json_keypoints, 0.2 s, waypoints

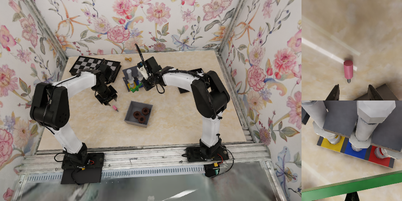R 392 -25 105, 49 33 -81, 58 -81 2, 0. L 303 177 63, 4 -13 -99, 61 -78 13, 38. Camera -183 -39 834, 53 0 -85, -5 -100 -3
{"right": {"points": [333.8, -64.2, 201.7, 386.3, -16.6, 104.3, 397.9, -32.9, 104.7]}, "left": {"points": [298.4, 192.6, 182.1, 320.9, 154.1, 67.0, 285.3, 199.3, 59.6]}}

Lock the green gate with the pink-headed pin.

{"right": {"points": [341.3, -53.3, 205.7, 399.5, 6.7, 119.0, 412.2, -8.8, 119.1]}, "left": {"points": [298.5, 192.6, 182.1, 320.7, 154.3, 66.9, 285.4, 199.2, 59.6]}}
